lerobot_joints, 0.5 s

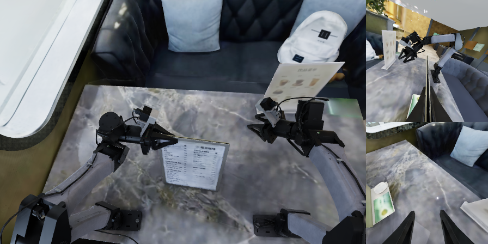R joints -3 76 54 -29 -42 -37, 337 -212 175, 50 64 -58, 77 -64 -5, 49. L joints -18 75 39 41 80 -23, 228 67 275, -13 -99 0, -94 12 32, 6. Camera 5 -5 847, 44 7 -89, 3 -100 -6
{"right_j1.pos": -3.4, "right_j2.pos": 75.6, "right_j3.pos": 53.6, "right_j4.pos": -28.5, "right_j5.pos": -41.6, "right_j6.pos": -36.7, "right_grip.pos": 54, "left_j1.pos": -17.6, "left_j2.pos": 75.4, "left_j3.pos": 38.8, "left_j4.pos": 41.5, "left_j5.pos": 79.6, "left_j6.pos": -23.0, "left_grip.pos": 7}

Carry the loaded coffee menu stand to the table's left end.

{"right_j1.pos": -4.1, "right_j2.pos": 74.9, "right_j3.pos": 55.9, "right_j4.pos": -27.4, "right_j5.pos": -44.4, "right_j6.pos": -36.7, "right_grip.pos": 53, "left_j1.pos": -17.6, "left_j2.pos": 75.4, "left_j3.pos": 38.8, "left_j4.pos": 41.5, "left_j5.pos": 79.6, "left_j6.pos": -23.0, "left_grip.pos": 0}
